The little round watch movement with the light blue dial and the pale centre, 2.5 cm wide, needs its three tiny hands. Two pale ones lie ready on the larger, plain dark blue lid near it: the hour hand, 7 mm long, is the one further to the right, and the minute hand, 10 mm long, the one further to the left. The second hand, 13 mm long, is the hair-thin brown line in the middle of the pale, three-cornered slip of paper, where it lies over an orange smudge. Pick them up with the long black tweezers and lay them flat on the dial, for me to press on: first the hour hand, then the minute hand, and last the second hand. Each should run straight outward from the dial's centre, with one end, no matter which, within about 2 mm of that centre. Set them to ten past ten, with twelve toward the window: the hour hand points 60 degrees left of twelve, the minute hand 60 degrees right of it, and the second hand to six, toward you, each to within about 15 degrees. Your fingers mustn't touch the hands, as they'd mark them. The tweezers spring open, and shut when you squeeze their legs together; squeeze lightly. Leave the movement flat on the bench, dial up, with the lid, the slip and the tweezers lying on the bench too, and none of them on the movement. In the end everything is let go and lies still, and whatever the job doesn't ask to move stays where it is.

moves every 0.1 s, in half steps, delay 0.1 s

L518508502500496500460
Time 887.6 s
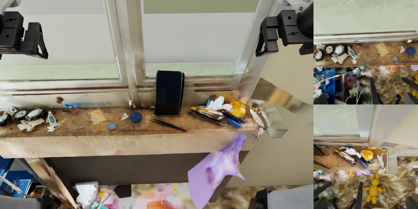C547 R567565345500588548600498504093 L429565342498587548600501502093

L536518501500492500460
L559528500498486500460
L566530499500480498466
L559524502502474498476
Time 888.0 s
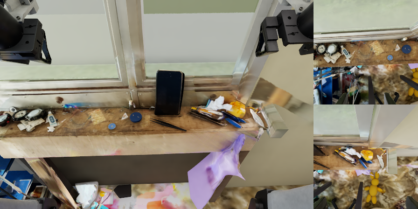C547 R567565345500588548600498504093 L438569342500589546600500501036

L555526503504468499492
L554528505504466501500
L552528505504466501500
L550530504504464501500
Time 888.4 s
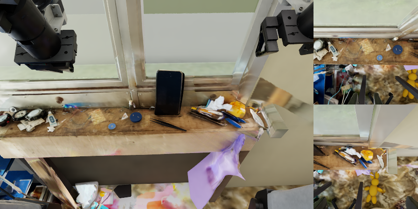C547 R567565345500588548600498504093 L451575342497589545600500507020

L551534509502462500500
L549540510500464500500
L551542510500464502500
L551544509502462502500
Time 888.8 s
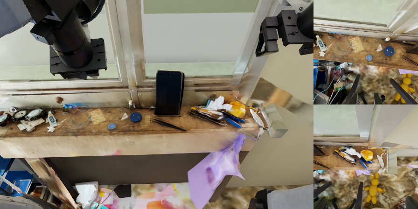C547 R567565345500588548600498504093 L462580343493590543598499518020

L549540508502464502500
L549544508502464502500
L549546508502462502500
L548542506502464502500
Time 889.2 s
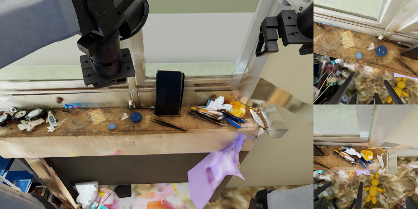C547 R567565345500588548600498504093 L474588343487590541595500530020

L549540508502464502500
L551536510504462501500
L551532512506464501500
L549538510504462501500
